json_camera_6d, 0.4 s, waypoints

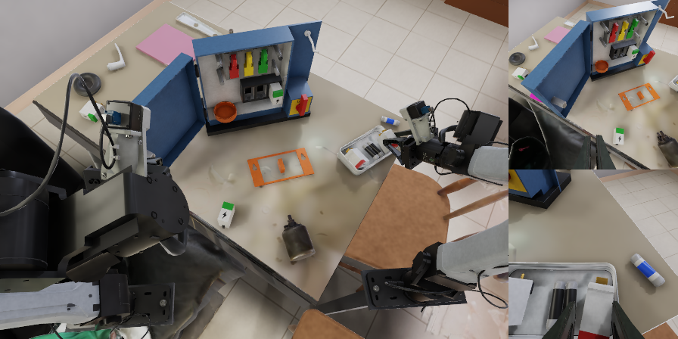R 354 -76 779, -47 -33 82, 83 -49 28, 35. L -144 -6 442, 8 -46 89, 99 10 -5, 7. Camera 693, 2 -47 -88
{"right": {"position": [0.354, -0.076, 0.779], "rotation": [-0.305, -0.811, -0.499, 0.827, -0.485, 0.283], "gripper": 0.035}, "left": {"position": [-0.144, -0.006, 0.442], "rotation": [0.064, -0.884, -0.463, 0.994, 0.096, -0.045], "gripper": 0.007}}

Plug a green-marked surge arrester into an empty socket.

{"right": {"position": [0.355, -0.095, 0.744], "rotation": [-0.307, -0.809, -0.502, 0.826, -0.488, 0.281], "gripper": 0.034}, "left": {"position": [-0.131, 0.003, 0.473], "rotation": [0.113, -0.954, -0.278, 0.991, 0.127, -0.034], "gripper": 0.008}}
